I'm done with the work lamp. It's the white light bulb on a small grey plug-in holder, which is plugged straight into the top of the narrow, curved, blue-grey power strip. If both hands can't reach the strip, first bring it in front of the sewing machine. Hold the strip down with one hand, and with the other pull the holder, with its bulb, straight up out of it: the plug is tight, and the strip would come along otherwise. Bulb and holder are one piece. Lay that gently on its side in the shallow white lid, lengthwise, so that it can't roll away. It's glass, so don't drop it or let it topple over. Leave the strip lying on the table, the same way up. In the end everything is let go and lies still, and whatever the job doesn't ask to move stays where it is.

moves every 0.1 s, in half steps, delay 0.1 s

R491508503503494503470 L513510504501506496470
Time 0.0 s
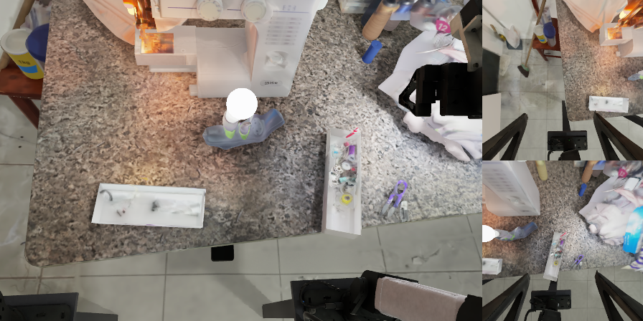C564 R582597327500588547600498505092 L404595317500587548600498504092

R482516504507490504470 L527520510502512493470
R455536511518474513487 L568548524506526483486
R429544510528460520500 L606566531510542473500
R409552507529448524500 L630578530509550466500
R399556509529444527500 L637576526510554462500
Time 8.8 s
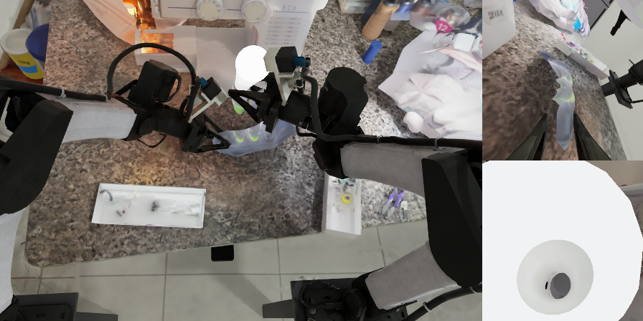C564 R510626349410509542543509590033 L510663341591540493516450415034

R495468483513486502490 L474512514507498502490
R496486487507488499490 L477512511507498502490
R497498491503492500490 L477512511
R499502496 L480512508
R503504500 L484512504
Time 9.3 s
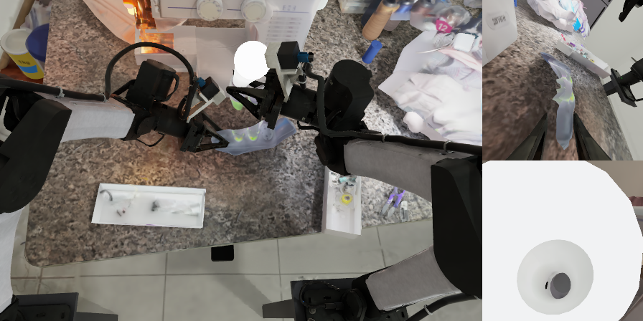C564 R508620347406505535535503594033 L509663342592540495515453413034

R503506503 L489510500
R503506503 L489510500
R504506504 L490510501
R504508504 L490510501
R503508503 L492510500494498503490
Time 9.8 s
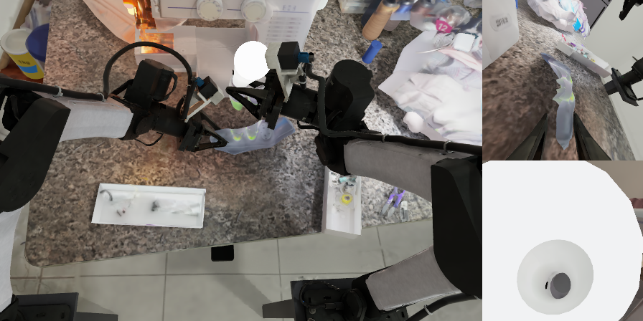C564 R508619346406504534534502594033 L508663343592540495515455412034

R503508503 L492510500494498503490
R501508501 L492510500494498503490
R501508501 L493508501
R501508501 L494508500
R501508501 L494508500
R501508501 L494508500
R500508500 L494508500
R500508500 L496508499
R500506500 L496508499
R500504500 L496508499
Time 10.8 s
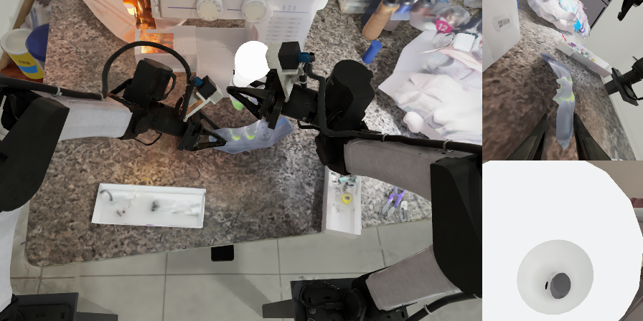C564 R508620347406504534534502594033 L507663343592540495515455412034

L496508499
L496508499
L496508499
L497508500
R497502491 L497508497496498501535
R497502483 L499508499496498501535
R489508463496498482490 L499506499496498501527
R481504443495494466490 L514478497502504493500
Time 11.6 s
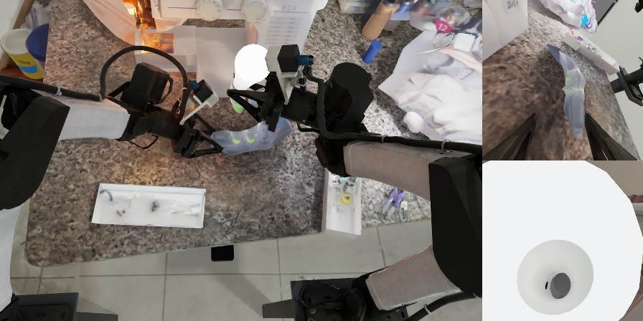C564 R509623346407508535535507593033 L505668343590544498521454414067

R468490427508488451490 L503470497502506493500
R456472426523480444490 L492466497502506493500
R447472440531478440490 L455450499504504493500
R446478450531478440490 L422432503506504494500
R447492457526480438490 L394414506523504500500
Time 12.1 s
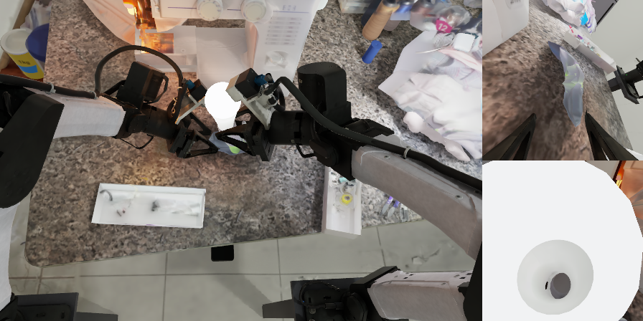C564 R503633328416550521530512595033 L500667343589545496522450416068

R448500461521480438490 L388396508544508502500
R447514465515482435490 L392378510561514502500
R447528468509484432490 L394376514568516507500
R447534468508486434490 L391386514568516509500
R447534471507486435490 L391390520571514512500
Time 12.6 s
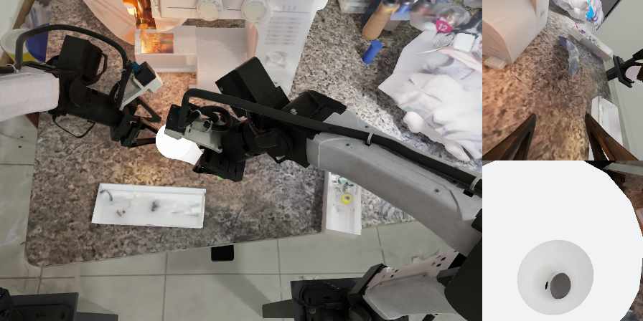C564 R494641315448585508517501599033 L473656342584554502529459413068

R448536472504488438490 L402390526569514511500
R447538474502488439490 L412386530569514511500
R448544475502490439490 L440400527559514506500
R447550477501488441490 L461414524549514505500
R454546484502492456490 L487432515538512502500
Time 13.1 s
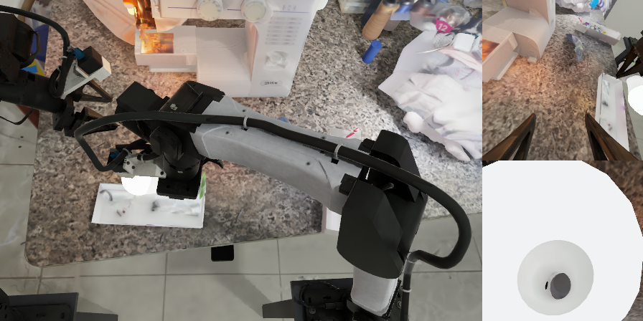C564 R486654307496600499505502600033 L452645344578561514529484406068

R463540488503494469490 L501438516533510499500
R477520494506498486490 L507440513527508496500
R482508498506498497490 L507442513523506495500
R486496497 L508442511521506493500
R486492494 L508442511521504493500
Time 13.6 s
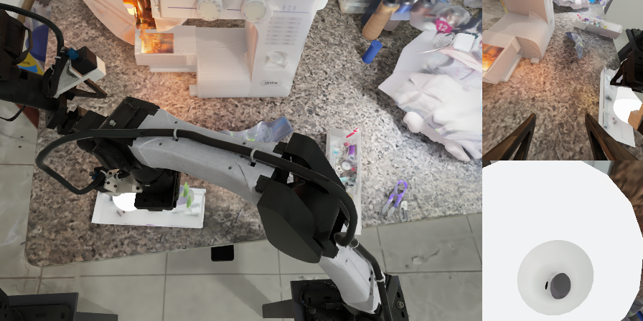C564 R483663305515599498503502600033 L450644344577562515526491404068

R487492493 L508448511518504493500
R487492493 L507462507513504493500
R487492493 L507482504506502494500
R487492493 L506496500
R486492494
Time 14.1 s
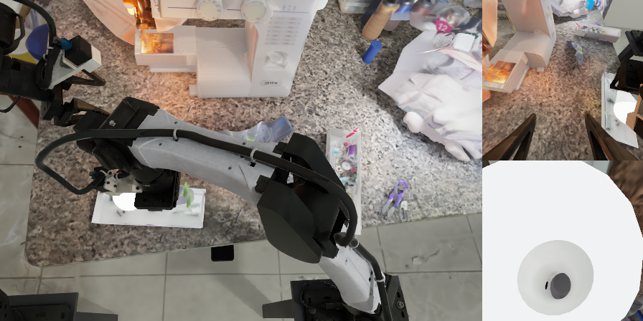C564 R482662305515599498503501600033 L451637346579559519524499403068

R490494496
R496498499
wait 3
L500504497
L500504497
L500504497
hold
R500518497 L500504497
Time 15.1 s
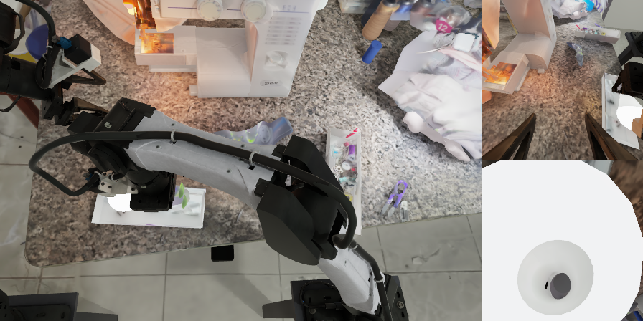C564 R480662304514599499502500600033 L451636346579558519524499403068

R500534494
R504548493
R514558489497500494490
R517556489496500493490
R517548489496500493490
R516536490497500494490
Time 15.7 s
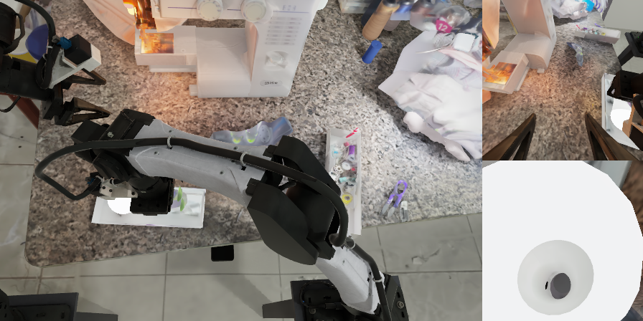C564 R479668305511599500502499600033 L451636346579558519524499403068

R514528489497500494490
R513522490497500494490
R513520490497500494490
R513518490
R511516492
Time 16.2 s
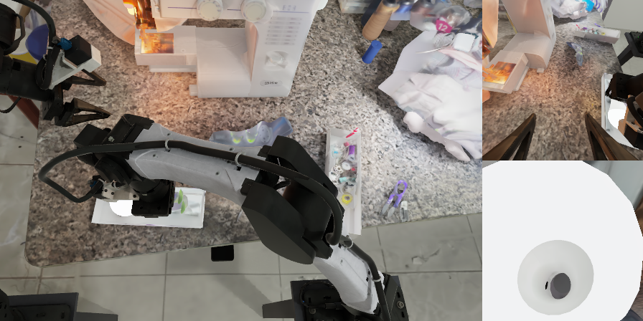C564 R479671305512599500502500600033 L451637346579558519524498403068

R511516492
R511516492
R511512492
R509508494
R503502497
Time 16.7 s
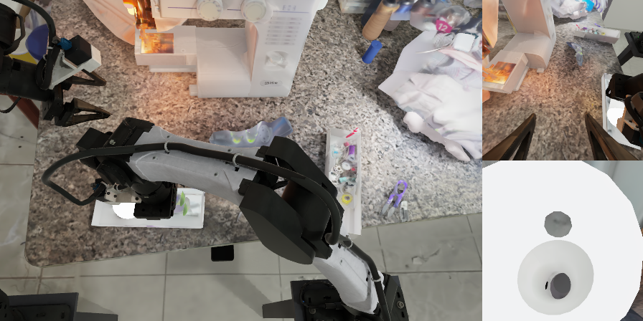C564 R481672304514599499502501600033 L451637346579558519524498403068

hold
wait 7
R501500499500498500514
R501502499500498500512
R501500499500500500510
R501500504
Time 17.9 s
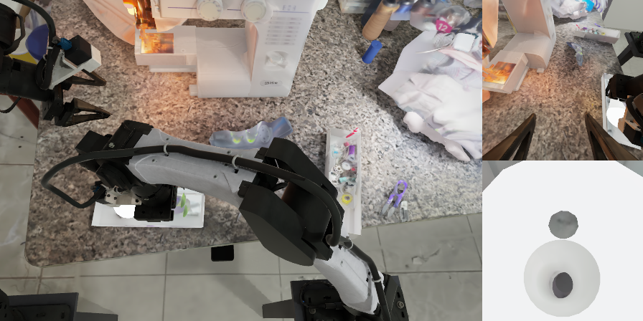C564 R481673303515599500502500600044 L451637346579558519524498403068

R501500504
R501500504
R501490504
R503480503
R500448503
R499416504
R487378510503500506500
R470352515505500514500
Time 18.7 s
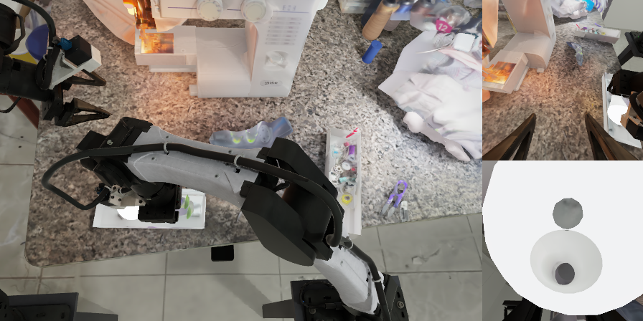C564 R484668301521598497502503600044 L451637346579558519524498403068

R467370518508500517540
R473402515508500517540
R483440511505500514527
R484460510506500511509
R486466508504500510500
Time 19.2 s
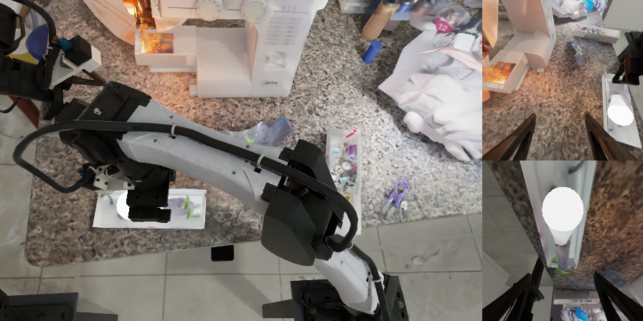C564 R482652303518598498502502600088 L451637346579558519524498403068

R487466510504500510500
R487468510504502510500
R489472508504500510500
R491478506503500509500
R494482503
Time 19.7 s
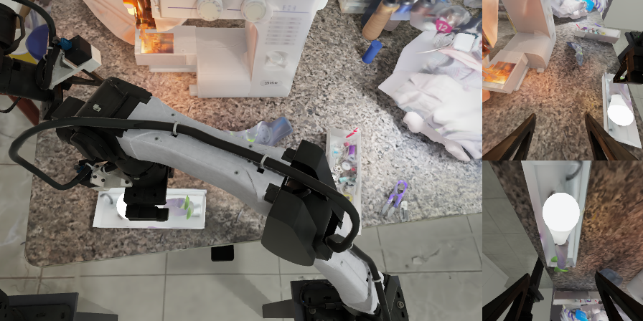C564 R481650303516599499502501600091 L451637346579558519524498403068

R494482503
R496486501
R500490500
R501492499
R501492499
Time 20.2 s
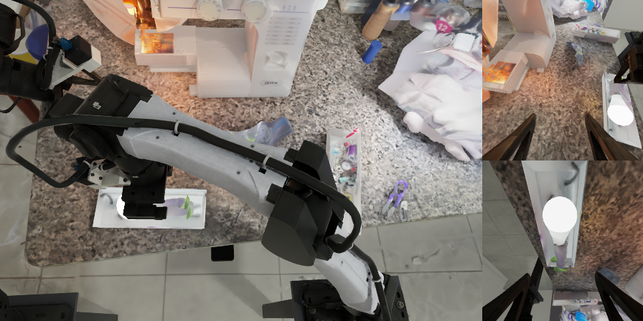C564 R480649304514599500501500600091 L451637346579558519524498403068

R501496499
hold
R503504500
R503504500
R503504500
R503504500
R503504500
R503504500
R503504500
R503504500
R503504500
R503504500
R503504500
hold
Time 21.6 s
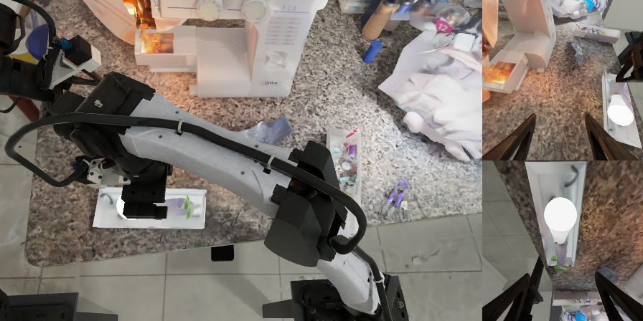C564 R480648303513599500501500600091 L451637346579558519524498403068

hold
hold
hold
hold
hold
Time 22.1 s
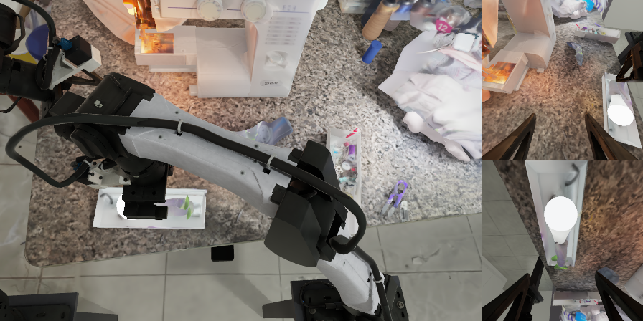C564 R480648303514599500501500600091 L451637346579558519524498403068

hold
hold
hold
hold
hold
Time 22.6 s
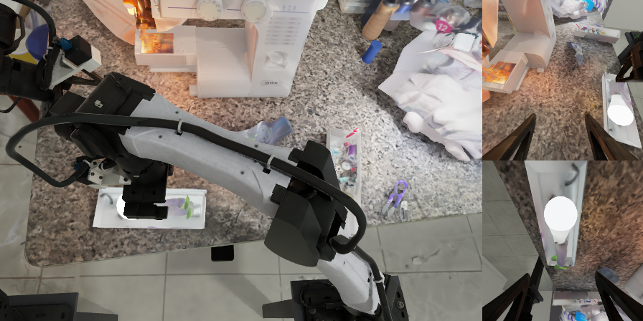C564 R480648303514599500501500600091 L451637346579558519525498403068

done
